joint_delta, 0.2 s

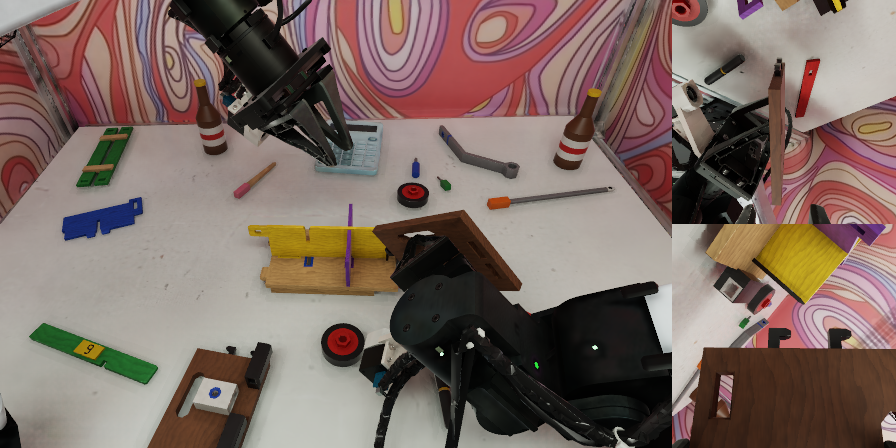R joints 76 56 19 -7 65 -86, 197 -138 125, 95 8 -31, 19 63 76, 84. L joints -39 111 119 -81 35 -96, 260 -23 246, -18 -59 -78, 82 -53 21, 26. Camera -127 -34 495, 74 2 -68, 0 -100 -3

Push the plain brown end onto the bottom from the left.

R497496497523520499459
